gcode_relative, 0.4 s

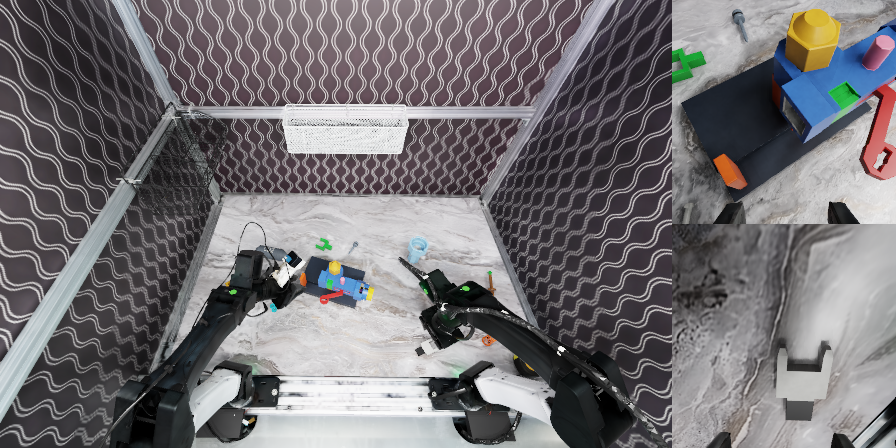R 137 -222 70, -4 5 -100, -91 -42 2, 47. L 257 164 144, 45 -61 -65, -77 -64 8, 42. Camera -104 45 890, 62 1 -79, 1 -100 0

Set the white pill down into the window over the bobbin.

T1 G91 G1 X-8.8 Y-4.7 Z-7.3 A-1.7 B-0.9 C0.2 S49.2
T2 G91 G1 X0.0 Y0.0 Z0.0 A0.0 B0.0 C0.0 S42.5
